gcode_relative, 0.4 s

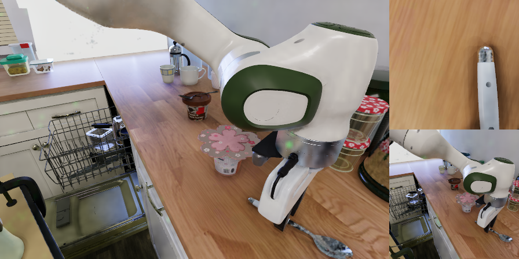R 447 -480 16, 1 0 -100, 100 -3 1, 43. Camera 129 -542 384, 62 59 -51, 68 -73 -2

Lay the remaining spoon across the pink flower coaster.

G91 G1 X1.0 Y0.2 Z0.5 A-0.1 B-0.4 C-0.3 S37.5
